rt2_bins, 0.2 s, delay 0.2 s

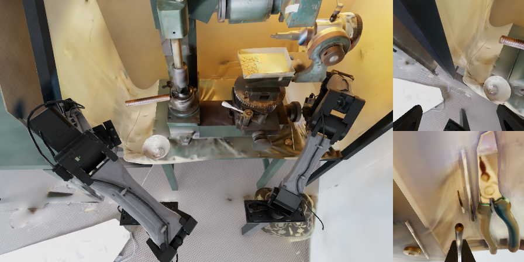R 340 -444 27, -22 7 -97, -13 -99 -4, 5. L 138 334 322, 61 33 -72, 47 -88 0, 92. Camera -155 38 823, 53 1 -85, -1 -100 -2

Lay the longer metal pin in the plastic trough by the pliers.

0 126 129 121 129 128 128 255 128 128 128 128 128 128 0
